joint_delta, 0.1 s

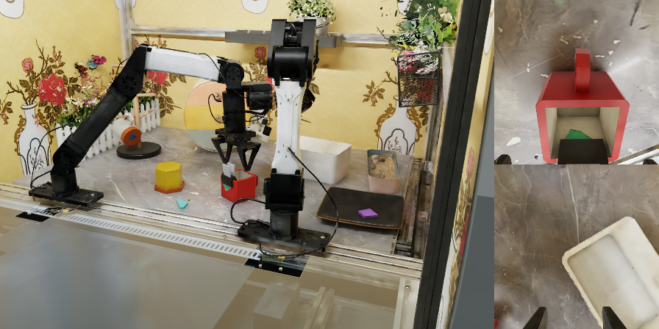R joints 10 95 83 -50 -17 -34, 395 -189 195, 39 36 -85, 74 -67 6, 43. L joints -63 133 122 -78 3 -31, 203 -107 102, -3 -5 -100, -51 -86 6, 93. Camera -887 -568 528, 87 34 -34, 37 -93 0

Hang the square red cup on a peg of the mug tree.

R497500500509486499501 L490525532480484491501
